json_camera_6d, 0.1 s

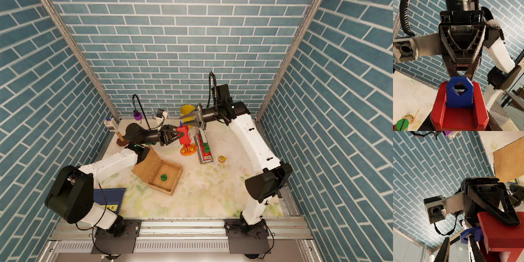R -57 -43 563, -97 20 15, 24 92 30, 25. L -63 7 584, 99 -13 -10, -6 34 -94, 46. Camera 801, 1 -64 -77
{"right": {"position": [-0.057, -0.043, 0.563], "rotation": [0.079, -0.326, 0.942, 0.242, 0.923, 0.299], "gripper": 0.025}, "left": {"position": [-0.063, 0.007, 0.584], "rotation": [-0.153, -0.933, -0.326, -0.055, 0.338, -0.940], "gripper": 0.046}}

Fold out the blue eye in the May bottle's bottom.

{"right": {"position": [-0.058, -0.047, 0.566], "rotation": [0.077, -0.326, 0.942, 0.241, 0.923, 0.299], "gripper": 0.024}, "left": {"position": [-0.063, 0.006, 0.584], "rotation": [-0.154, -0.933, -0.326, -0.054, 0.338, -0.940], "gripper": 0.036}}
